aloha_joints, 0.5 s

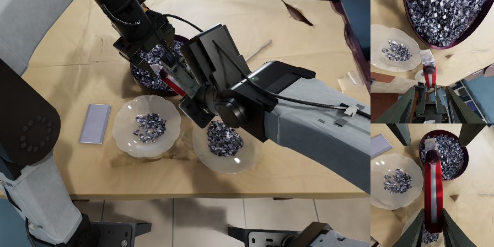R joints 38 86 59 -30 5 -15, 306 -5 128, 48 28 -83, 73 -65 21, 32. L joints -14 117 115 -87 23 -60, 365 73 175, -8 -39 -92, 73 -65 21, 57. Camera 59 1 549, 40 3 -92, 4 -100 -2
[-0.237, 2.047, 2.001, -1.510, 0.404, -1.049, 0.62, 0.668, 1.493, 1.035, -0.529, 0.085, -0.260, 0.35]

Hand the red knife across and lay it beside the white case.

[-0.263, 2.036, 1.880, -1.401, 0.403, -1.076, 0.61, 0.668, 1.494, 1.037, -0.527, 0.085, -0.264, 0.29]
